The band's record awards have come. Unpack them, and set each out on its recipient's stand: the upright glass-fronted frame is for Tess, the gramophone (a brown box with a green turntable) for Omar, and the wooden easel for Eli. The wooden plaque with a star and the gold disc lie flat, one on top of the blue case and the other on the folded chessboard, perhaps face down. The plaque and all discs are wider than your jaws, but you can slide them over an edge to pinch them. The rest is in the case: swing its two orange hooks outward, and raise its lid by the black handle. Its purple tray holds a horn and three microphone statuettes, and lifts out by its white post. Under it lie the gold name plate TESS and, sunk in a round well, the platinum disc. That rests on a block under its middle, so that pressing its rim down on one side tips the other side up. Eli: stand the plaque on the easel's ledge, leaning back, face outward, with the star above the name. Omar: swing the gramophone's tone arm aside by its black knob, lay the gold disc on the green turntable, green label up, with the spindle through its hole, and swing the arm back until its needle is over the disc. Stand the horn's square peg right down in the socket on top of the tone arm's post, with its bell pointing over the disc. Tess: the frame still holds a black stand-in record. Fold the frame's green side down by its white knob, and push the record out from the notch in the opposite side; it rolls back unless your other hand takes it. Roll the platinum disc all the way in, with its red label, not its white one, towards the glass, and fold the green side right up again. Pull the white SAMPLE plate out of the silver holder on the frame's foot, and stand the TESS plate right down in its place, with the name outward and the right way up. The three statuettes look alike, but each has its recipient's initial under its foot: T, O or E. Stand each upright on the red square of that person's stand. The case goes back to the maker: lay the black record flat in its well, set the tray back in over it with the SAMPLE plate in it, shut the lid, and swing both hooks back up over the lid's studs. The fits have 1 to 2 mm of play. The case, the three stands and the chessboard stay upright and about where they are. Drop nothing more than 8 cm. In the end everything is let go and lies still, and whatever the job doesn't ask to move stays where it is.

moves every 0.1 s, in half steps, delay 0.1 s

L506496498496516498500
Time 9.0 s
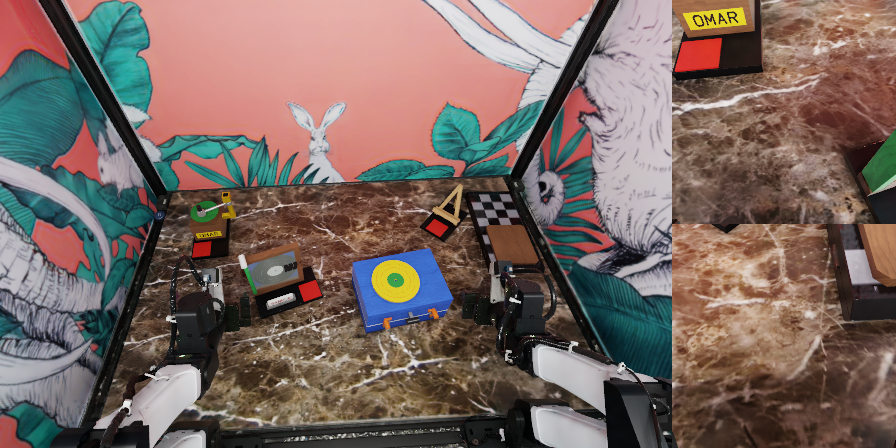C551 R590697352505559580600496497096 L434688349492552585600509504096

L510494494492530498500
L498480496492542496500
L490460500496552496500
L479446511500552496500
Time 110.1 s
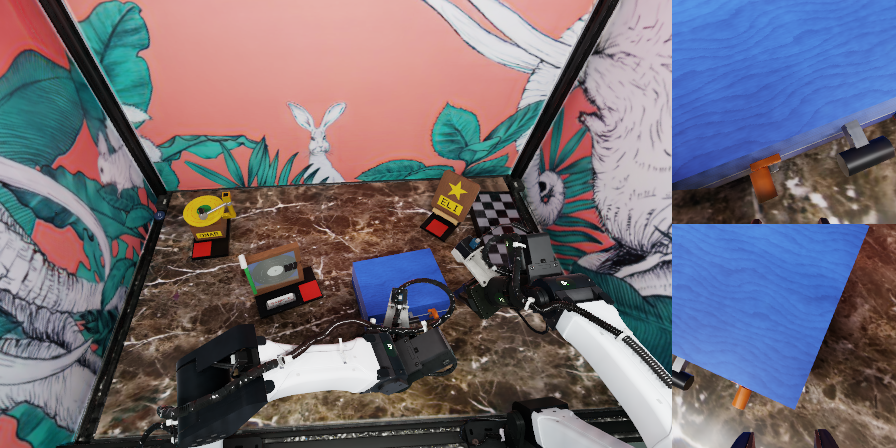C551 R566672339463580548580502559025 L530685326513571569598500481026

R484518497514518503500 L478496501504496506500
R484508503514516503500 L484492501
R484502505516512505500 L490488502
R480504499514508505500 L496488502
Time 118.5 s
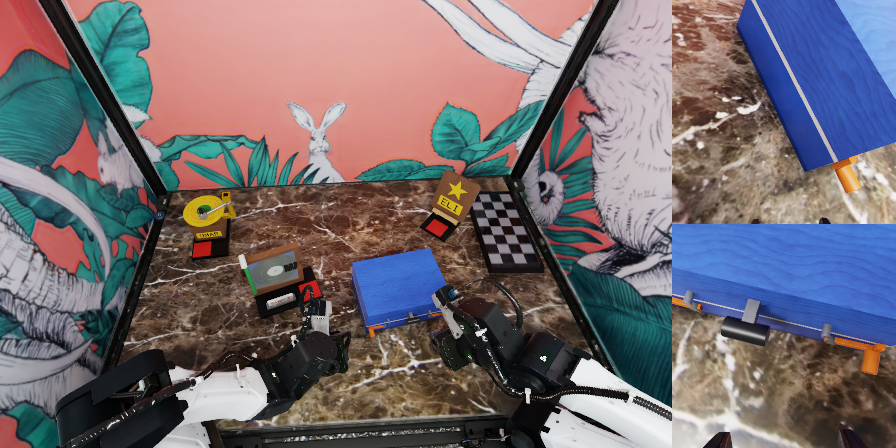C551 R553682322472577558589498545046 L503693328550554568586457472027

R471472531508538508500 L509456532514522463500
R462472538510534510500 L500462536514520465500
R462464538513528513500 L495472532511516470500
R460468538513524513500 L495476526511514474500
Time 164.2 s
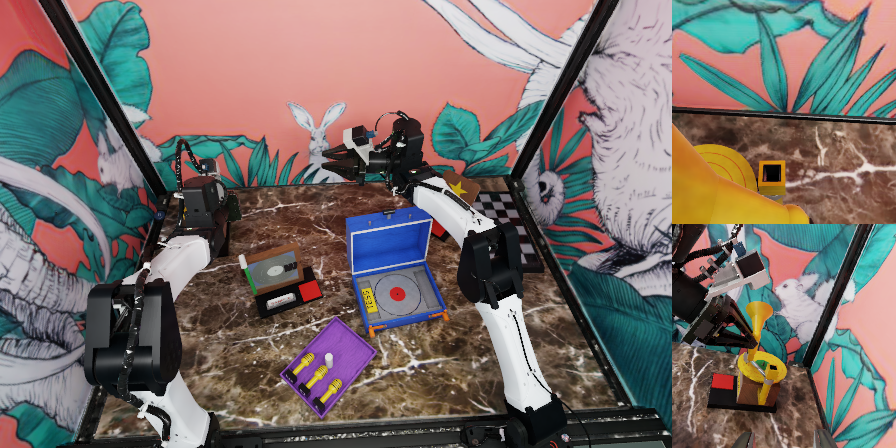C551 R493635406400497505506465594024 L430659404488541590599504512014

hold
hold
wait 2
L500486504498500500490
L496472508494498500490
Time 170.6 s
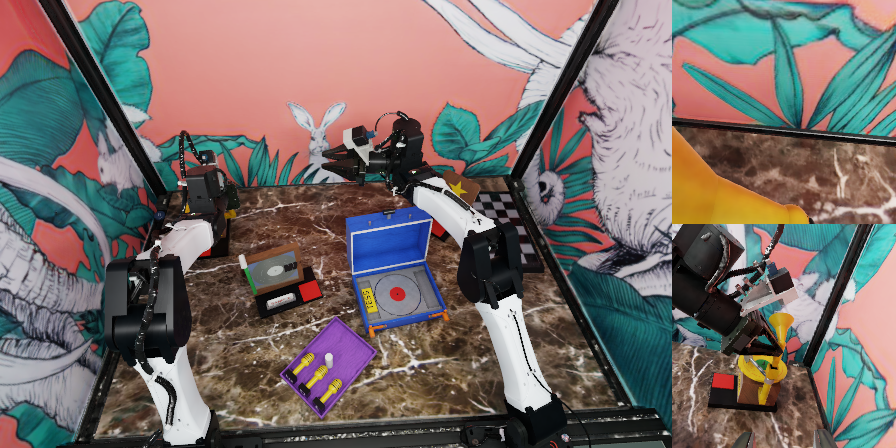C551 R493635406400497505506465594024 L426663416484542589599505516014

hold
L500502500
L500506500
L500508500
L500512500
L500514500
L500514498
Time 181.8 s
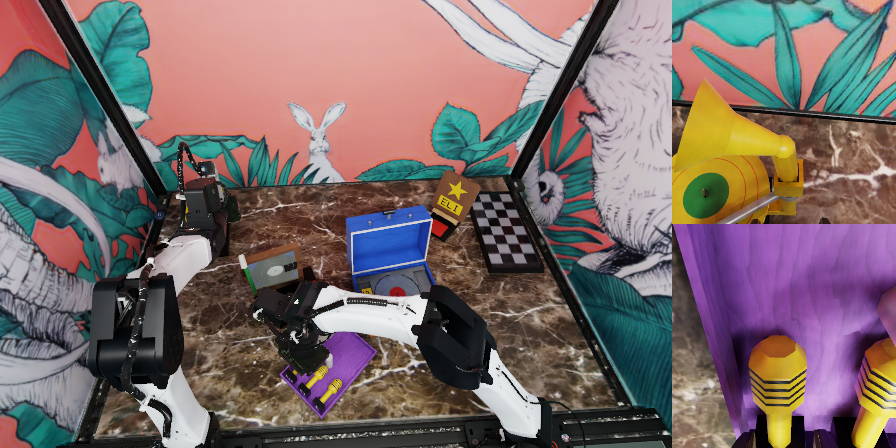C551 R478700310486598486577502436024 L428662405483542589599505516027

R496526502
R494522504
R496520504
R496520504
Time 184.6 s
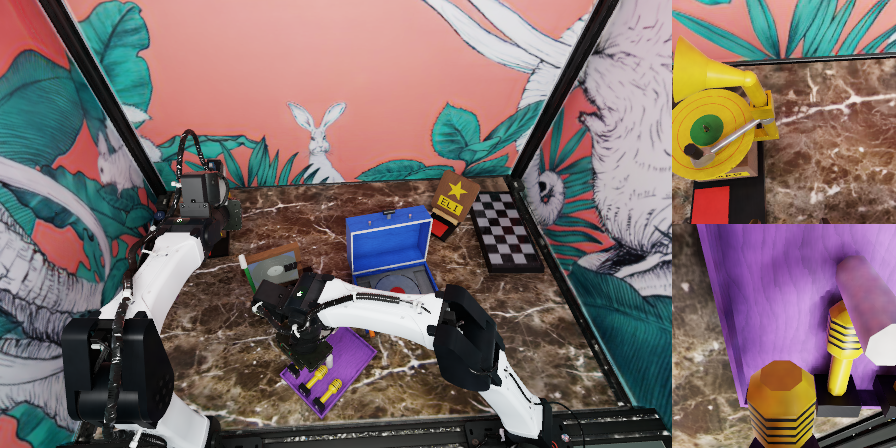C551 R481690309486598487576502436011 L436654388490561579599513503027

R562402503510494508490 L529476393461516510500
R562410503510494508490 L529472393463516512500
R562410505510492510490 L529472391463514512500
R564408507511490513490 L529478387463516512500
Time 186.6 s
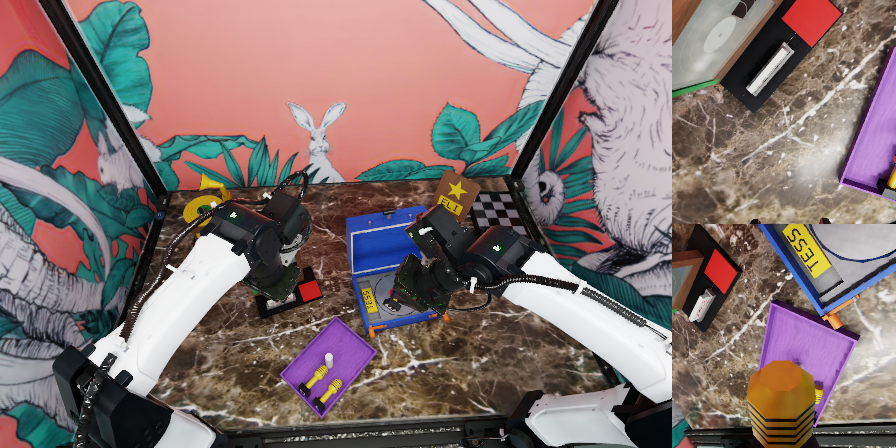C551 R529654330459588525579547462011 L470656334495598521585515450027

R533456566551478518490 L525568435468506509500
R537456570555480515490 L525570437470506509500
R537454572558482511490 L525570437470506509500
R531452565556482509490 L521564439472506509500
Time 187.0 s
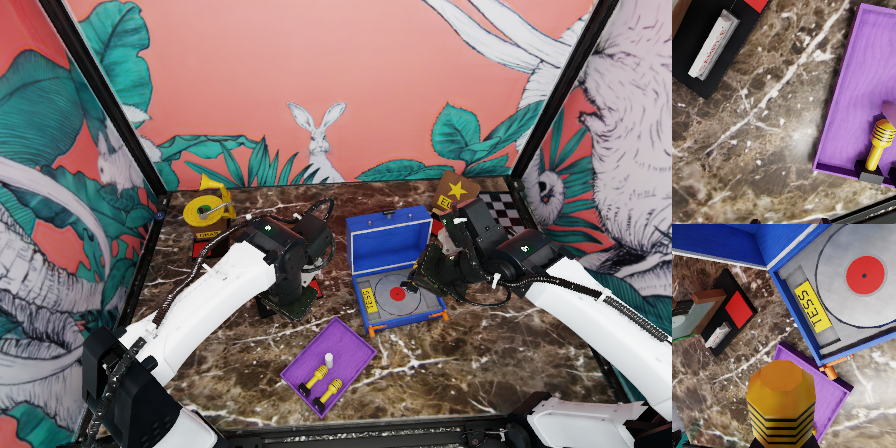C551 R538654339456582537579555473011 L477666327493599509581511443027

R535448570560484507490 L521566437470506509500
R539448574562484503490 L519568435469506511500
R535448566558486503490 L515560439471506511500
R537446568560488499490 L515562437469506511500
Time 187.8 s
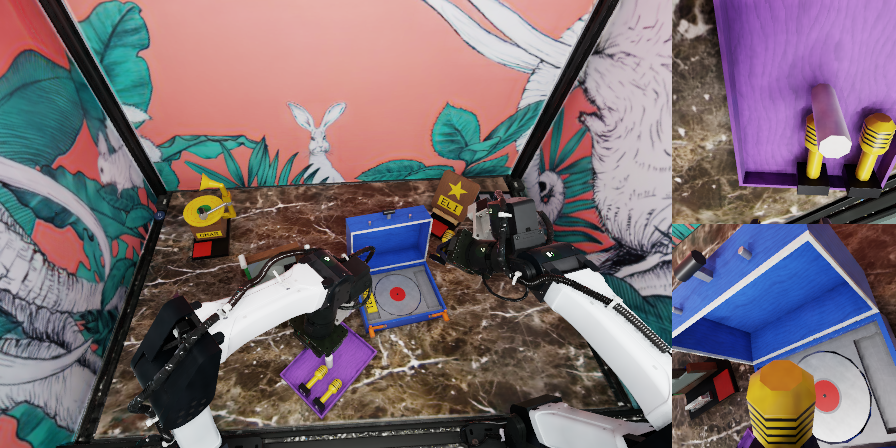C551 R556655357460568562584555494011 L488684314486598488573502432027

R543456572555496482490 L497550444473504515500
R548448580559498479490 L480536453477502515500
R550444588565498475490 L468522460483500515500
R537446570555498480490 L463510466487498515500
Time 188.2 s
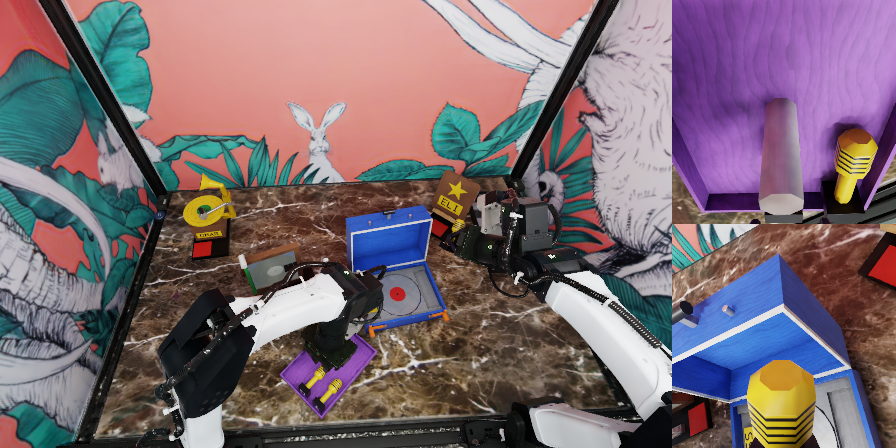C551 R563655365465560572588548503011 L491692309482596481570498429027

R541444574557500479490 L465504470487498513500
R544438578563502475490 L469502475489498512500
R554448591567506471490 L469500475489498512500
R560456595568508467490 L469502475489498512500
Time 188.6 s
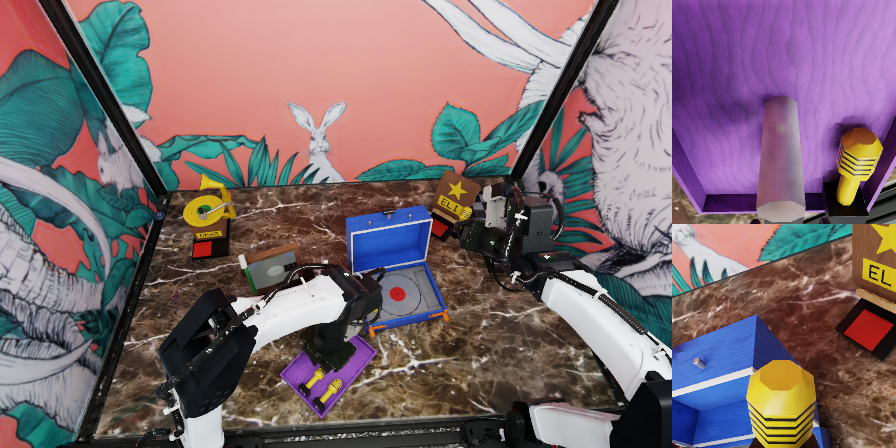C551 R569656374471550582592537510011 L491693309482596480570498429027

R545448574557506473490 L467500474489498514500
R539450574557506473490 L471498477489498512500
R537454576559508471490 L479496481492498510500
R537464574557510473490 L487496487494498506500
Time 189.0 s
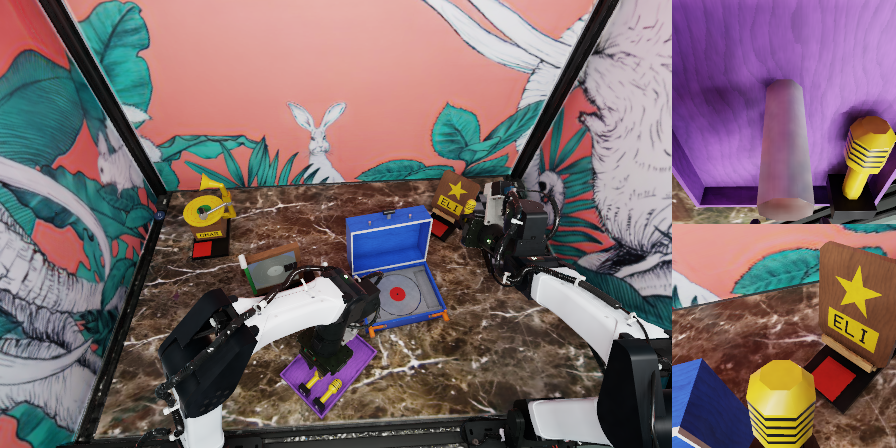C551 R575660384480540589597523512011 L488693307478595477570499429027

R529484569549510474490 L492496492
R519484565549508476490 L496498496
R511484567549508478490
R503490566547506482490
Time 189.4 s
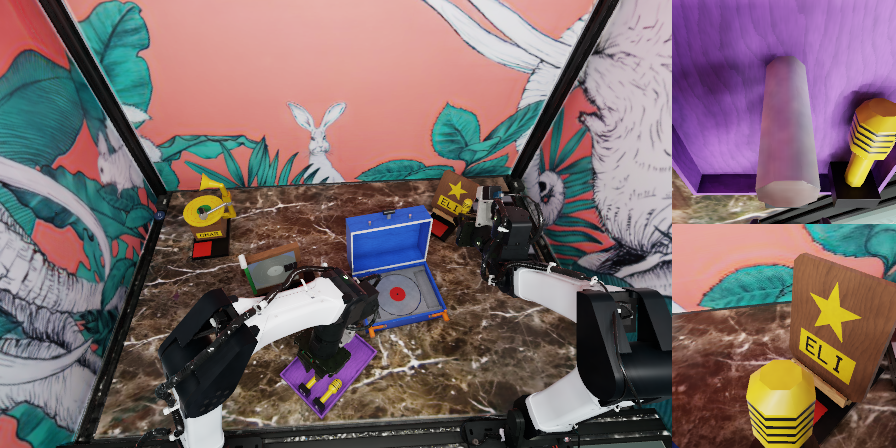C551 R579670394487533594599511509011 L487693306476594475571499429027

R495490566545506484490
R489478560545504486490
R489476558543504488490
R489472560541504490490
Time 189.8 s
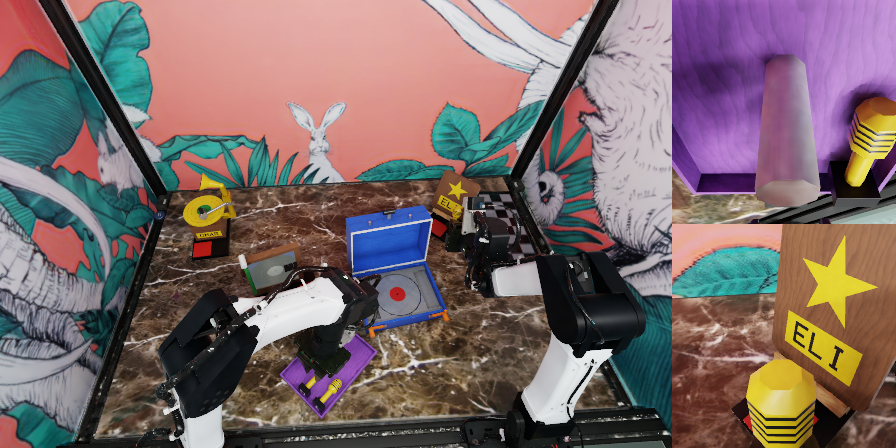C551 R578684400492530595600503508011 L487693305476594475571499429027

R491470560538504492490
R494460548536504494490
R494458542534504496490
R494456538532502495490
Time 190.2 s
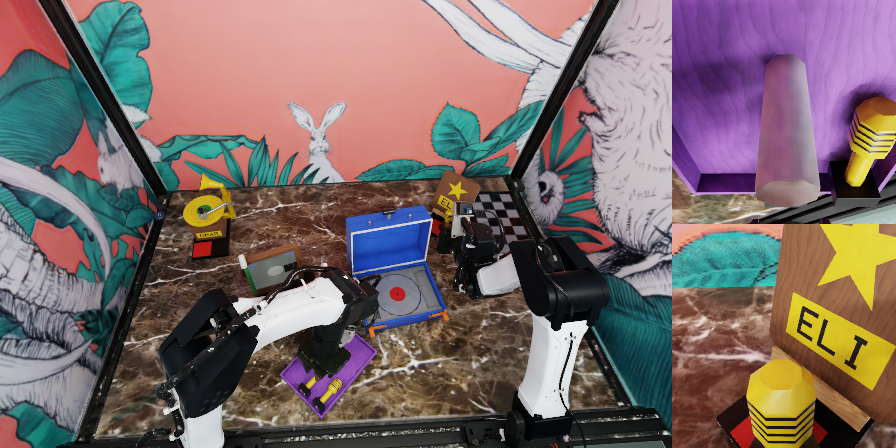C551 R577692405494527596600499506011 L487693305476594475571499429027

R494458538532502495490
R494460534528500497490
R495456532528500497490
R495452530528500497490
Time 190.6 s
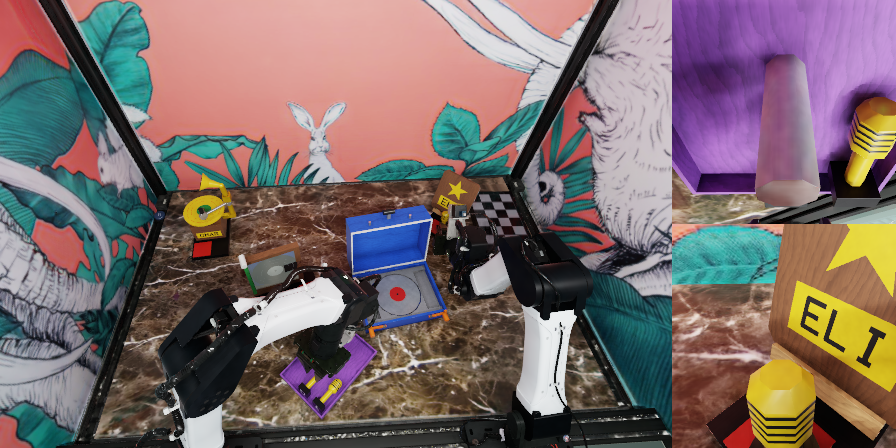C551 R576697408495525597600497506011 L487693305476594475571499429027

R495450528526500499490
R495454524524500499490
R497456522524500501490
R497456522524498501490
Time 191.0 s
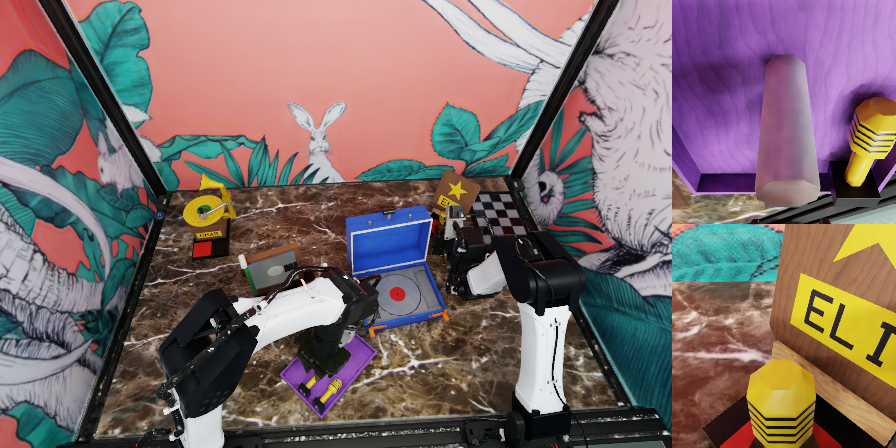C551 R575698409496525597600497505011 L487693305476594475571499429027

R497454520524498501490
R497452520522498501490
R497452518522498501490
R497450518520498501490
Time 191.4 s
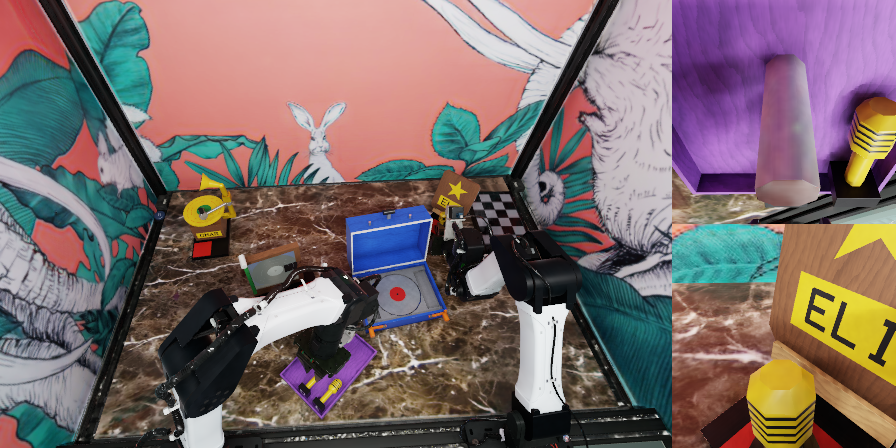C551 R575699410496523597600497505011 L487693305476594475571499429027

R497452518520498501490
R497452518520498501490
R497454516520498501490
R498462510516498501490
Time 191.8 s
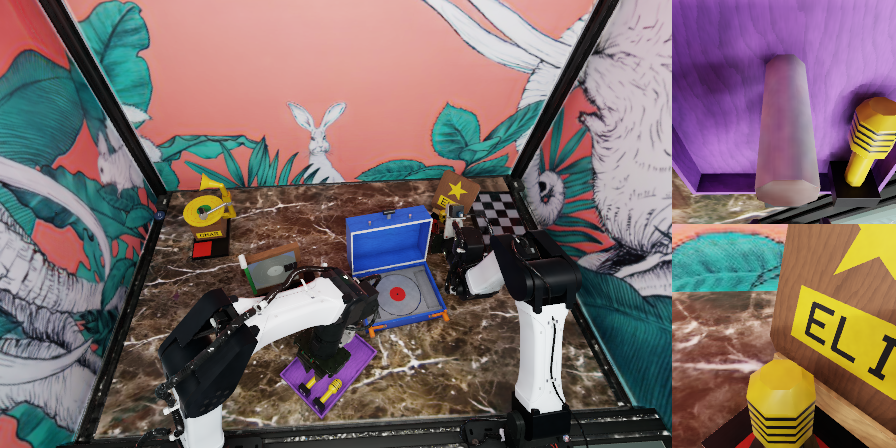C551 R575697411496520598600497505011 L487693305476594475571499429027

R500476506510500498490
R500488502
R500494502
hold
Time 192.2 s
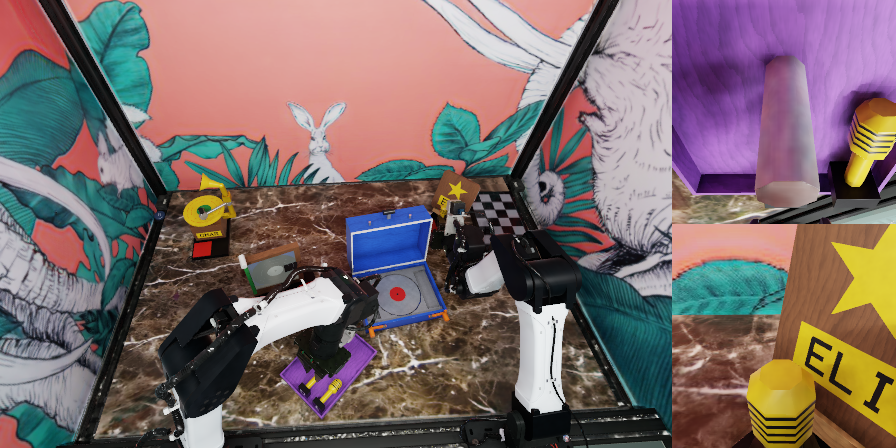C551 R575693412496515599600496505011 L487693305477594475571499429027

hold
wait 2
R498520500494498502490 L498514500502502500500
R498536502488498501490 L496526500502504498500
R496542502486498503490 L496530500502506498500
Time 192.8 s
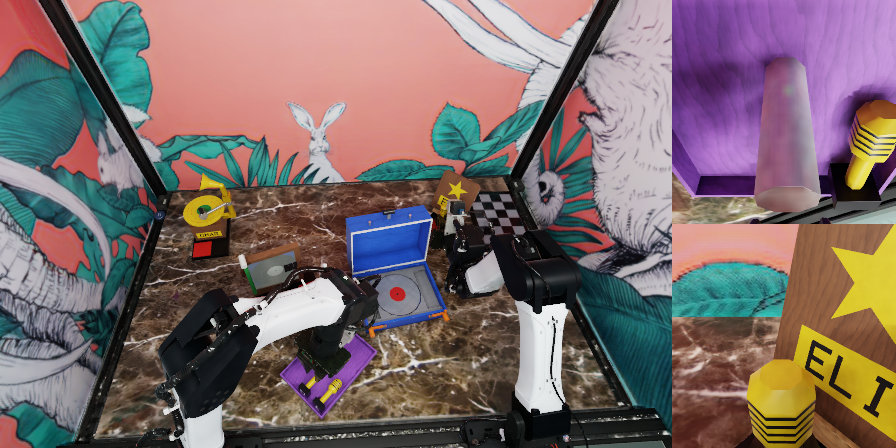C551 R575693413495514599600496505011 L487694305476594475571499429027

R498542500488500501490 L500530502504506498500
R500534498492500504490 L502528504504504498500
R500526498 L500526502
R498518498498500504490 L498526502
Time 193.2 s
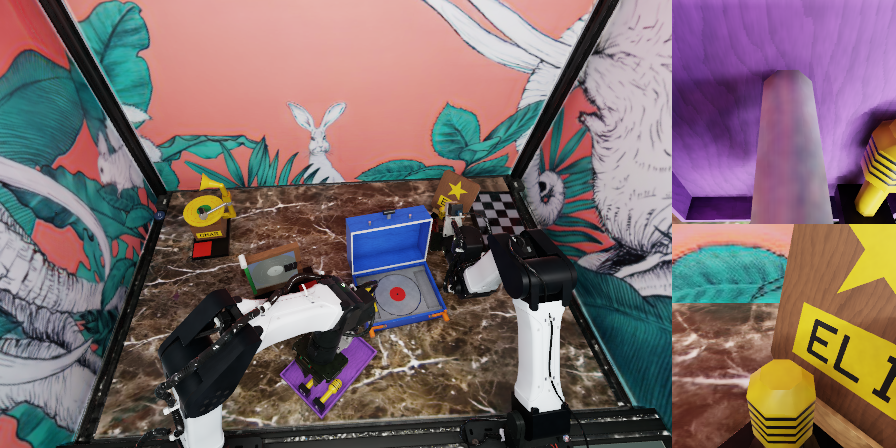C551 R575697413496518598600496505011 L486698304477594475571499429027

R498510500 L498524502
R500506502502500504490 L498524502
R500504500 L500518502
R500506500 L498516500
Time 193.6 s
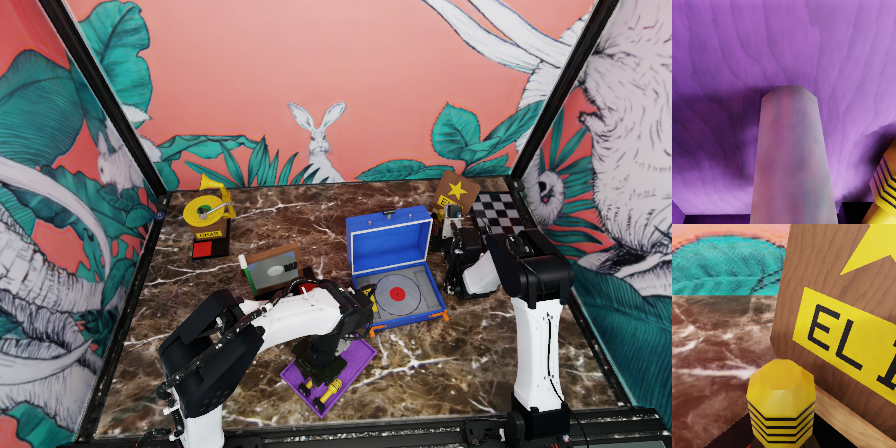C551 R575699413496518598600496505011 L485700304478594476571498429027

R500510500500500502490 L496516498498502504500
R500510498 L494514498
R500508498 L496510498
R500508498 L496510500
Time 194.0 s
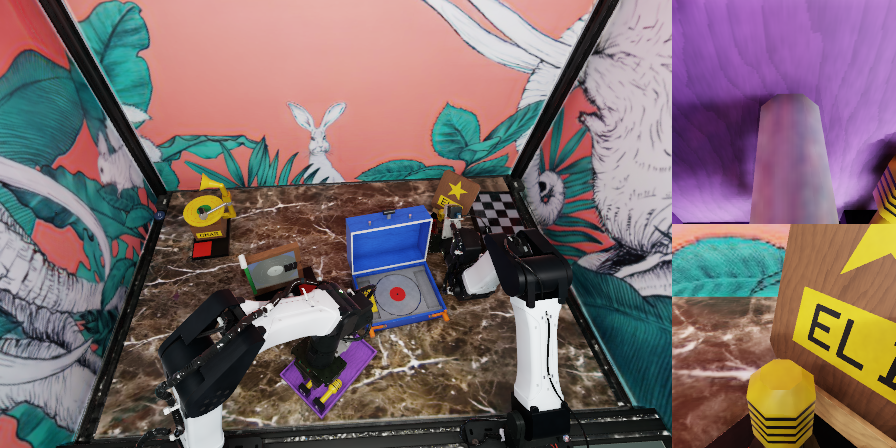C551 R575699413496517598600496505011 L485701304478595476571498429027

R500508498 L496510498
R500508498 L496510498
R500508498 L496510498
R500508498 L496508500
R500508498 L498504500
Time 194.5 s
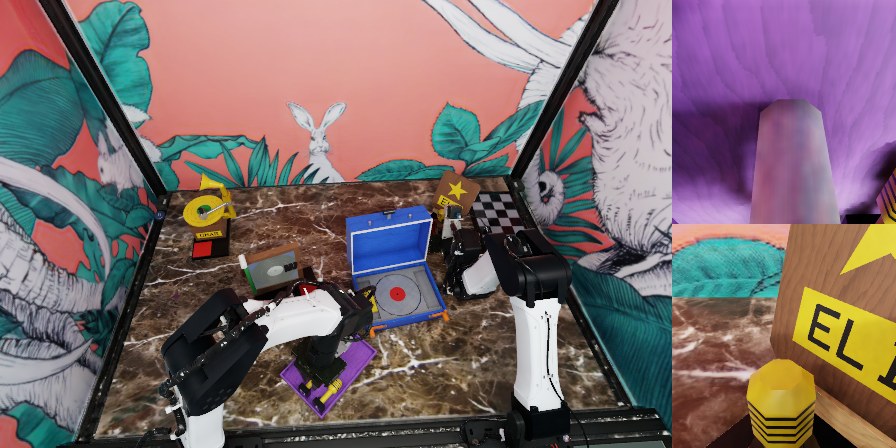C551 R575699413496517598600496505011 L485702304477594475571499429027

R500508498
R500508498
R500508498
R500506498
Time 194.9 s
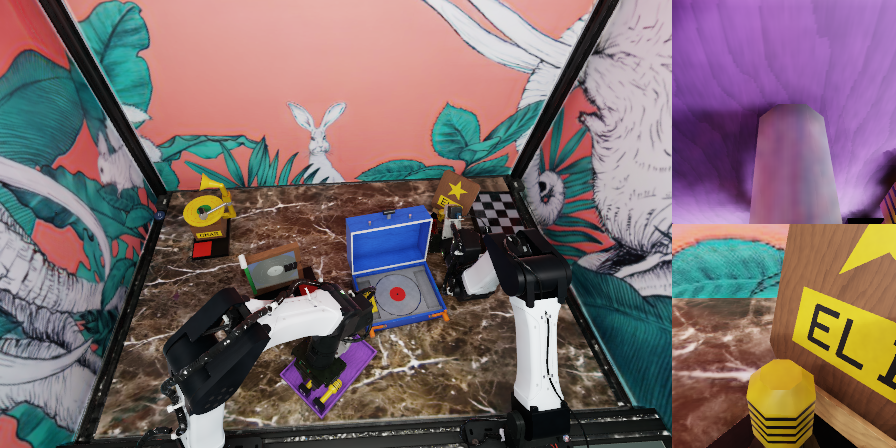C551 R575699413496517599600496505011 L485702304477594475571499429027

R500506498
R500506498498500500532 L502500500500500500473
R500506498498500500532 L502500500500500500473
R500506498498500500524 L502500500500500500490
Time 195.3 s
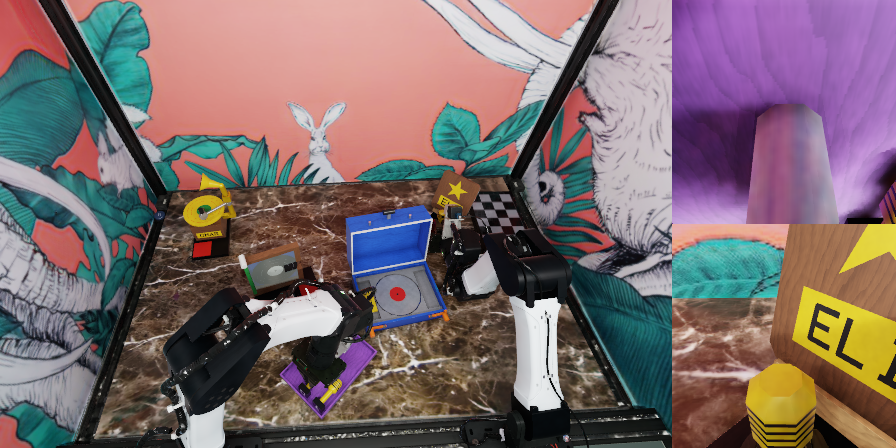C551 R575699413496517598600497505029 L485702304476594475570499429011

L500500500500500500491
L500500500500500500491
hold
R501488486 L500470500
R503476474502500500500 L498440500
R503470468 L498428500
R501452468506500500500 L502430502504500496491
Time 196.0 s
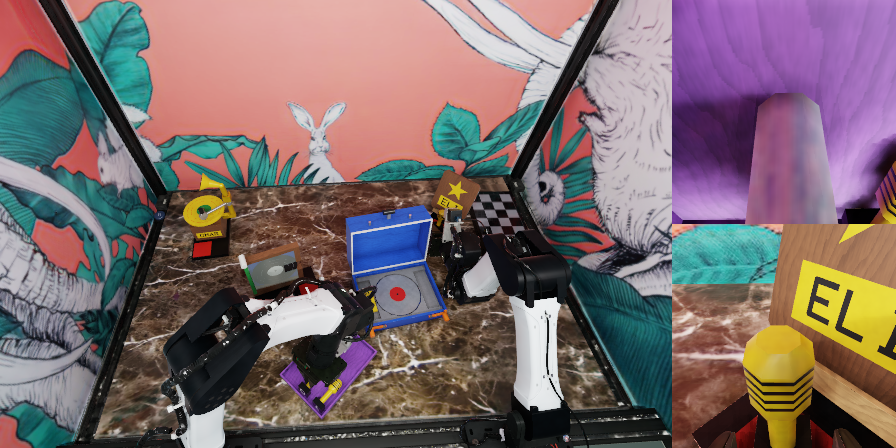C551 R575702410496520598600496505041 L485700304476594474570499429011

R501434470512500501500 L504438502506500492491
R499436468512500501500 L480452507511490482491
R499440468512500501500 L457462514513480471491
R497452484510500500500 L433464519520474463491
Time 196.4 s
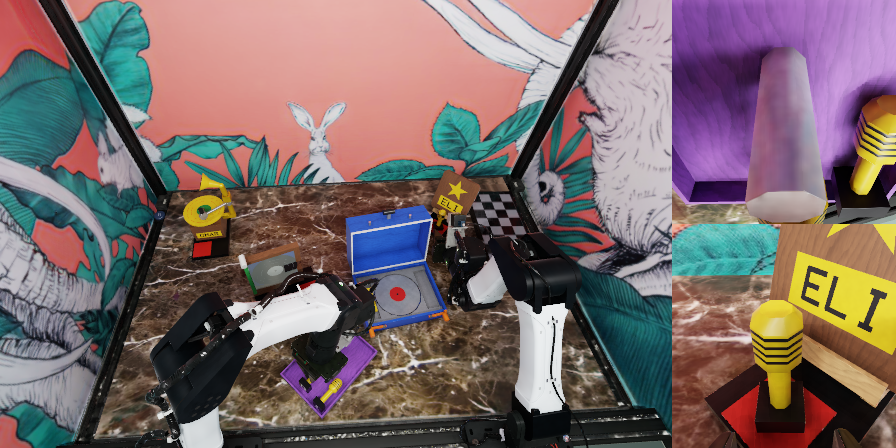C551 R576700404496522597600496505041 L485694304480595477571498429011

R496462496510500500500 L427466525526472459491
R496466504510500500500 L435468523530476461491
R496466504510500500500 L439470521532478465491
R498466504510500500500 L439472523535480472491
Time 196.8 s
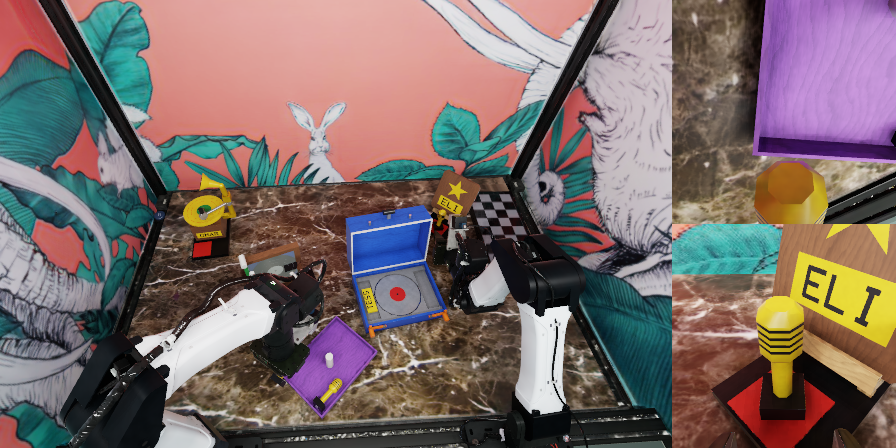C551 R576699403495522597600496506041 L470689306499599487581493442011

R498466504510500500500 L435472523537480476491
R498466504510500500500 L433472529543480480491
R498468504510500500500 L430472537547480486491
R498470502508500500500 L434472547548480490491
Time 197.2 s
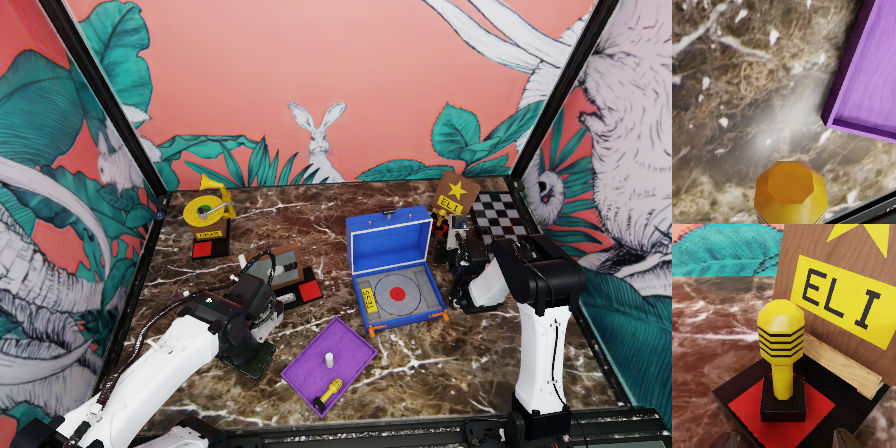C551 R576698403495521598600496506041 L458686308510599505588494453011

R498476502506500500500 L435472555550482494491
R500488500 L437474565550482498491
L439474571552482500491
R500508498 L440472581552482502491
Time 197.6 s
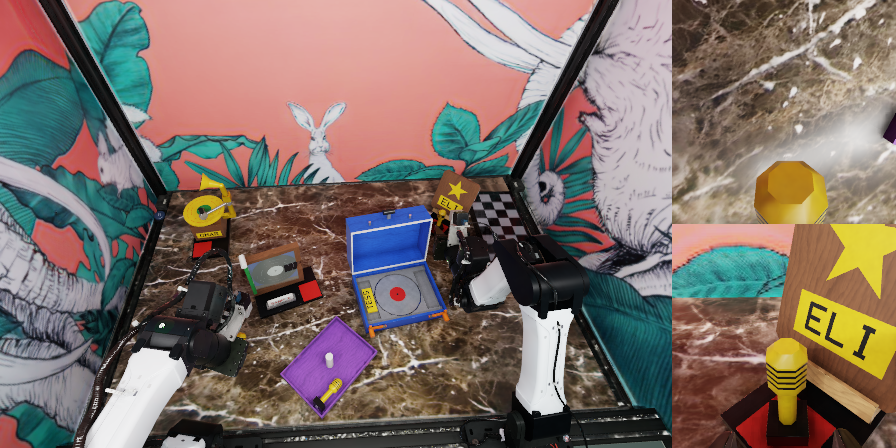C551 R575694404495517598600497506041 L446684313510596526594500466011

R500508498 L442470587554482502491
R500508498 L444470596554482504491
R500508498 L445470600554482506491
R500508498 L447466606554480506491
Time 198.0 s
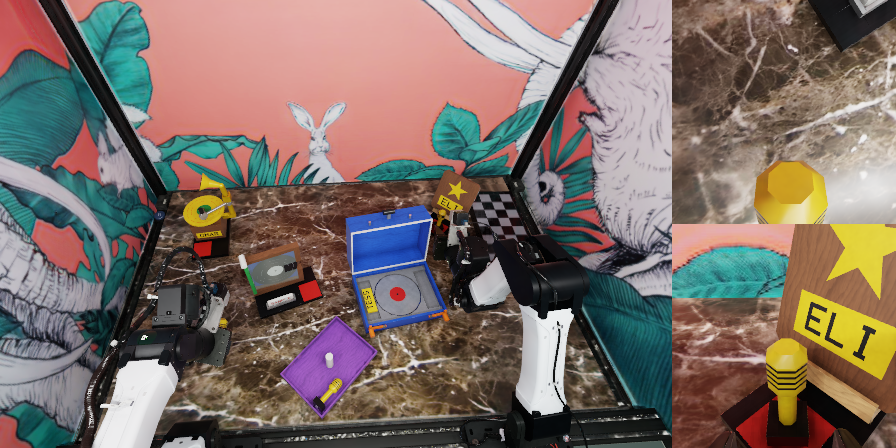C551 R575694404495517598600497506041 L437684321503590543597507478011

R500508498 L445462610554478506491
R500508498 L443460614554476508491
R500506498 L441458613556476511491
R500506498 L443456616556474509491
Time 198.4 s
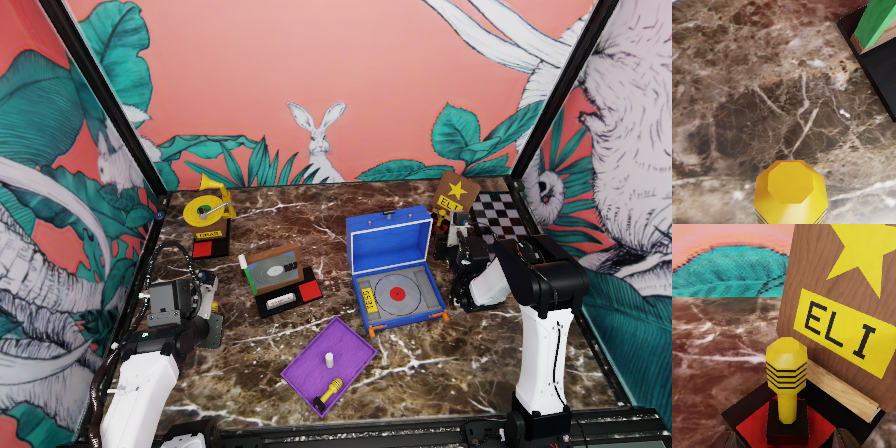C551 R575694404495517598600497506041 L430685333497583555599511488011

R500506498 L441454617556474509491
R500504500 L440450619558474509491
R500504500 L442446622558474509491
L442436622560474507491
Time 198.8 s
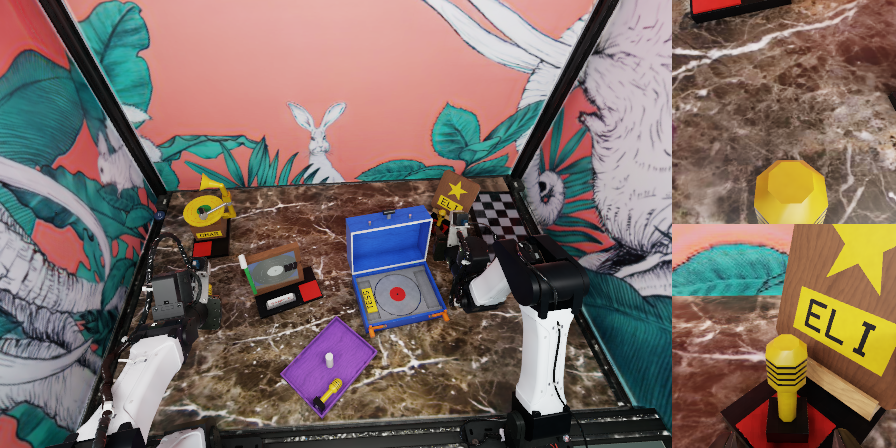C551 R575695403495517598600497506041 L425687345489575565599515499011

L442426622562474507491
L451420602558478507491
L449416604558478507491
L447418612560476505491
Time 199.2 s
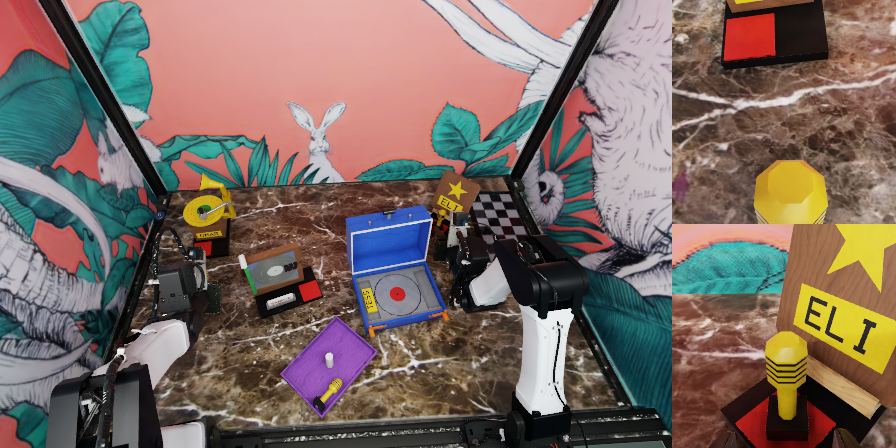C551 R575695403495518598600497506041 L420689357482567572598516510011

L444426620560476505491
L442426622562474503491
L440420621564474503491
L440414621566474503491
